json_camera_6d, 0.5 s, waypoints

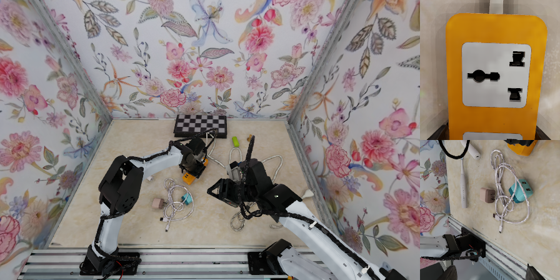R 17 193 625, -77 22 59, 61 50 61, 55. L -75 155 883, 14 45 88, 83 43 -35, 65. Camera 796, 1 -63 -77
{"right": {"position": [0.017, 0.193, 0.625], "rotation": [0.164, -0.834, 0.526, 0.611, 0.505, 0.610], "gripper": 0.055}, "left": {"position": [-0.075, 0.155, 0.883], "rotation": [0.533, -0.785, 0.315, 0.835, 0.428, -0.346], "gripper": 0.065}}

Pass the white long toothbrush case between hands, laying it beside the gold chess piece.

{"right": {"position": [0.017, 0.193, 0.624], "rotation": [0.164, -0.835, 0.526, 0.611, 0.504, 0.610], "gripper": 0.056}, "left": {"position": [-0.184, 0.115, 0.811], "rotation": [-0.161, -0.877, 0.453, 0.986, -0.126, 0.107], "gripper": 0.056}}
